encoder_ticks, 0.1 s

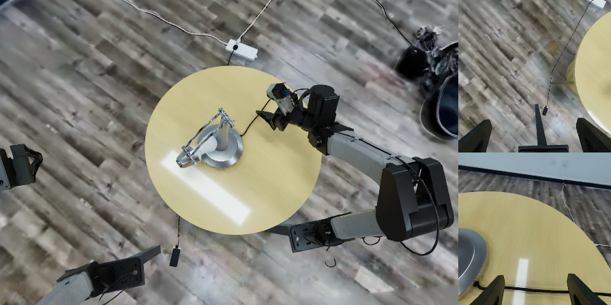R joints 3 95 45 17 -35 -28, 417 -210 110, 65 61 -45, 72 -69 11, 65. L joints 12 77 99 -85 6 11, 273 369 303, 46 -1 -89, -1 -100 1, 92. Camera 97 21 775, 26 -13 -96, -18 -98 8
2084,3134,2559,2238,1651,1729,65,2183,2928,3176,1079,2118,2169,92

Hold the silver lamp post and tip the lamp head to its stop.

2154,3018,2442,2316,1786,1839,65,2183,2928,3176,1079,2118,2169,92
